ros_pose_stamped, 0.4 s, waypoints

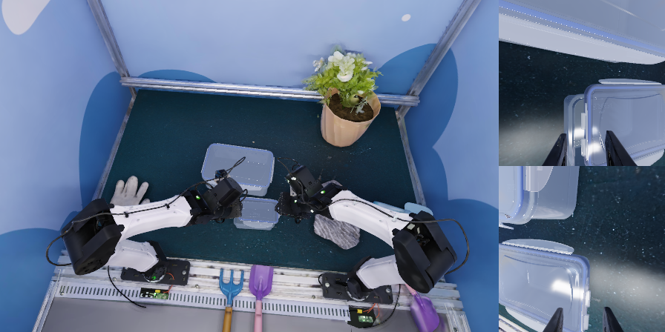R 211 -69 80, 21 41 -89, 4 -91 -41, 29. L 205 81 80, 44 -33 -83, 3 -92 39, 29. Camera -192 21 987, 52 2 -85, 8 -100 2
right_pose: {position: {x: 0.2111, y: -0.0690, z: 0.0797}, orientation: {x: -0.971, y: 0.005, z: -0.107, w: 0.212}}
right_gripper: {position: 0.0288}
left_pose: {position: {x: 0.2054, y: 0.0812, z: 0.0803}, orientation: {x: 0.956, y: 0.061, z: 0.218, w: 0.188}}
left_gripper: {position: 0.0289}

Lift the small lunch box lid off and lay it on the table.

right_pose: {position: {x: 0.2124, y: -0.0671, z: 0.0778}, orientation: {x: -0.971, y: 0.007, z: -0.104, w: 0.214}}
right_gripper: {position: 0.0245}
left_pose: {position: {x: 0.2070, y: 0.0771, z: 0.0801}, orientation: {x: 0.956, y: 0.050, z: 0.214, w: 0.195}}
left_gripper: {position: 0.0246}
